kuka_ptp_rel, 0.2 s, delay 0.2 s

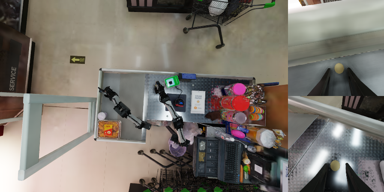R joints 46 152 124 -16 1 0, 462 254 14, 50 51 -70, 72 -69 1, 42. L joints 68 141 87 6 -24 -23, 153 784 -59, -15 72 -68, 98 18 -3, 39. Camera 248 322 1308, 4 1 -100, 40 -92 0

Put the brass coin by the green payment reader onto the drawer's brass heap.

R: PTP_REL {A1 0.00, A2 0.09, A3 0.17, A4 -0.07, A5 0.00, A6 0.02}
R: GRIP(43.1)
L: PTP_REL {A1 0.03, A2 0.14, A3 0.21, A4 0.00, A5 0.00, A6 0.02}
